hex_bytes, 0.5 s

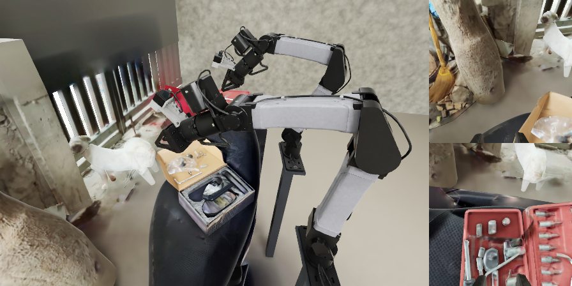R 39 358 942, -63 75 21, 15 -15 98, 25. L -141 349 530, -79 50 34, 40 2 92, 27. Camera 625, 0 56 83, 100 0 0

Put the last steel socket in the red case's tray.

8068048007FD80680FB8C800800800800800800B16
